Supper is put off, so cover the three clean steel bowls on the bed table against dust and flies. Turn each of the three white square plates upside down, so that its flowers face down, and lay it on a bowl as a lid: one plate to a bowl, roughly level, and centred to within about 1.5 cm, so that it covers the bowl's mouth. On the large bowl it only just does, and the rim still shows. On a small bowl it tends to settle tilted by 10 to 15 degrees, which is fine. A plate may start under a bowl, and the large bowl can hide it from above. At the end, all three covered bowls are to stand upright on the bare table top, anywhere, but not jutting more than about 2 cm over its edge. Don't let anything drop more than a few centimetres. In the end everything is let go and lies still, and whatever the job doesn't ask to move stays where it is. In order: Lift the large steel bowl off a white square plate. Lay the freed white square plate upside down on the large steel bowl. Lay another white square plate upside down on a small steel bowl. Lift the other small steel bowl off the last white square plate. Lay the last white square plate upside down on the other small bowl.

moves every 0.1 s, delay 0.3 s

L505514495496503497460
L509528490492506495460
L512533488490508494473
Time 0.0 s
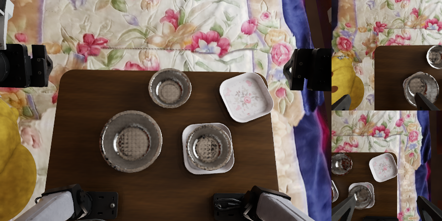C574 R571611304498589545600503497092 L435609305500588547600501499092

L515532487491509492493
L516530487492510491500
L516529487493510491500
L516529486493510491500
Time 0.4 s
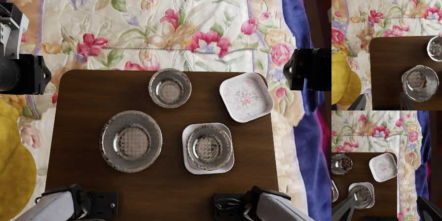C574 R571611304498589545600503497092 L437619303505593536600496495048

L517530486493510490500
L516530486493510490500
L516531485493510490500
L517532485493510489500
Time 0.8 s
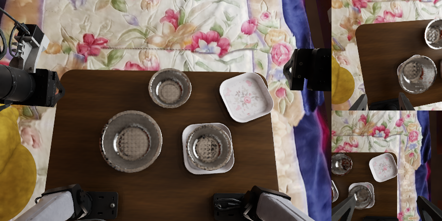C574 R571611304498589545600503497092 L440630298515596523599487489047

L517533485492509489500
L518534485492509488500
L517533487491509488500
L517531488491508489500
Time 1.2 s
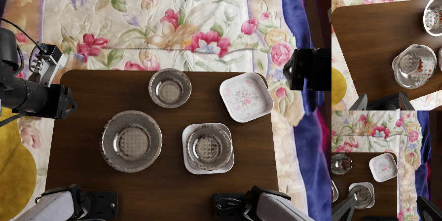C574 R571611304498589545600503497092 L444642293524596511596478483047

L514522492494507491500
L514517493495506491500
L513514494495505491500
L513514493494505491500
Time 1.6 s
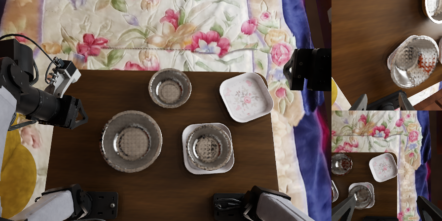C574 R571611304498589545600503497092 L447653289532595500593469480047

L513512492494505492500
L512509493495504493500
L512507492496504493500
L512507492495504493500
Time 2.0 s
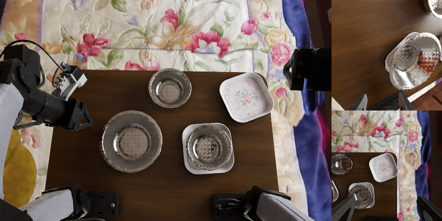C574 R571611304498589545600503497092 L449658288536593495591463478047

L512508491495504493500
L512507492495504493500
L511504492495503494500
L510501493496503495500
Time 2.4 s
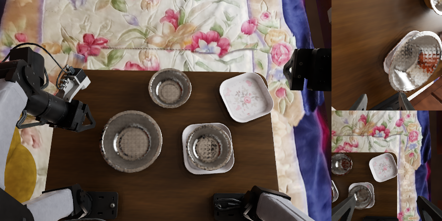C574 R571611304498589545600503497092 L450661288539592492589461477047

L509500493497503495500
L508499493497502495500
L508499492497502495500
L508499492496502495500
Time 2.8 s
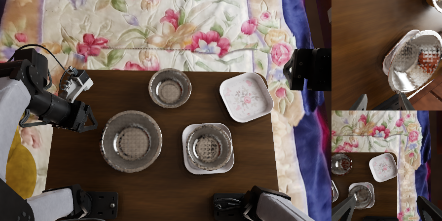C574 R571611304498589545600503497092 L451663288540591490588459477047

L507499492496502496500
L505499493496501497500
L503499492497500498500
L502498493497500499500
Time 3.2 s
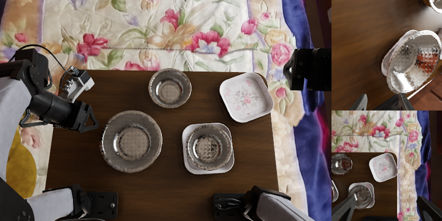C574 R571611304498589545600503497092 L452663288542590490587457476047

L501499493
L500498496
L500499498
hold
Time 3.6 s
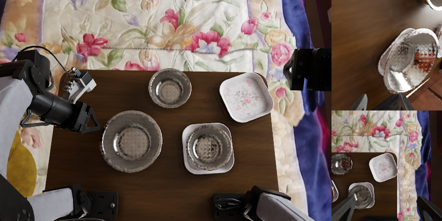C574 R571611304498589545600503497092 L453663286544589488586455476047

hold
hold
L506512499
L512524497502500500500
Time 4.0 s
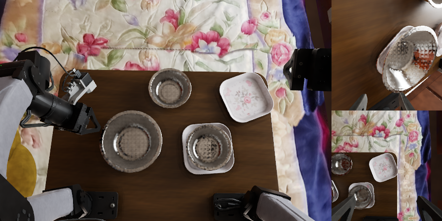C574 R571611304498589545600503497092 L453663286544589487586454476047

L514529498
L511527508506498501500
L508520517509496501500
L507517519509496501500
L505514517508496501500
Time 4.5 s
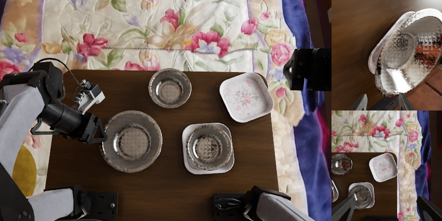C574 R571611304498589545600503497092 L457669280544587480585452477047

L504511516507497501500
L502508515507497500488
L501506515506497500488
L500504514505497500484
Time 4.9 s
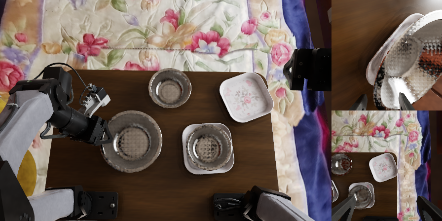C574 R571611304498589545600503497092 L459674280544588482585453476047

L500503513505498500490
L500503512505498500494
L500503512505498500500
L500503510504498500500
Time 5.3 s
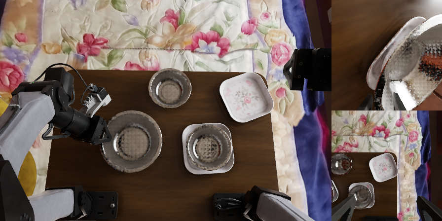C574 R571611304498589545600503497092 L460675281544589484585454476028

L500502507
L500501504501499500491
L500501502500500500491
L500501500499500500495
